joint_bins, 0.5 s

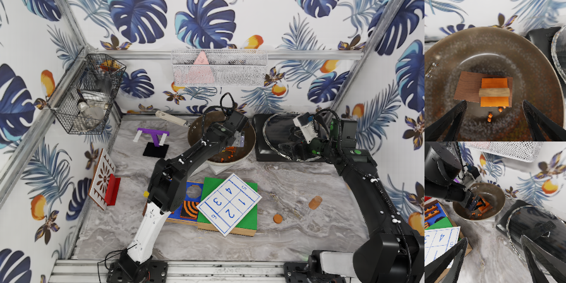R joints -2 77 70 -31 -36 -25, 382 -229 282, 66 55 -51, 64 -77 0, 87. L joints -35 133 125 -45 -21 -26, 499 -16 154, 66 -7 -75, -9 -100 1, 88. Camera -122 54 902, 62 0 -78, 0 -100 1

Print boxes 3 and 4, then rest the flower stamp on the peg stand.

128 128 128 128 128 128 238 132 142 136 136 130 131 239
